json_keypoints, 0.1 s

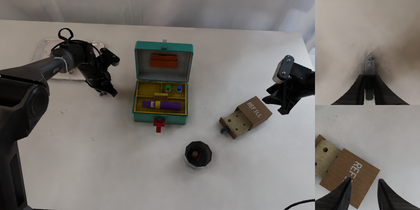R 391 -313 110, 25 42 -87, 88 -48 1, 32. L 450 216 16, 13 -9 -99, -63 -78 -1, 11. Camera 6 10 693, 50 2 -87, 5 -100 1
{"right": {"points": [361.7, -364.1, 214.8, 368.7, -300.6, 109.9, 414.1, -325.5, 110.7]}, "left": {"points": [434.7, 226.9, 134.4, 440.4, 203.8, 15.8, 459.7, 227.6, 16.0]}}

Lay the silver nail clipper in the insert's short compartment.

{"right": {"points": [361.7, -364.1, 214.8, 368.6, -300.7, 109.9, 414.2, -325.6, 110.7]}, "left": {"points": [430.8, 229.5, 166.4, 439.8, 210.6, 47.8, 452.4, 226.2, 48.0]}}
